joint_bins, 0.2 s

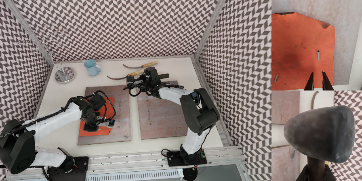R joints 24 102 60 7 -4 -79, 447 -89 123, 70 40 -59, 61 8 79, 24. L joints -37 82 50 -58 -1 59, 179 173 67, -1 1 -100, -99 10 2, 14. Camera -97 -43 847, 54 -2 -84, -5 -100 -1

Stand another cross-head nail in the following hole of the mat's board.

128 128 128 128 128 128 0 124 134 120 142 128 125 35
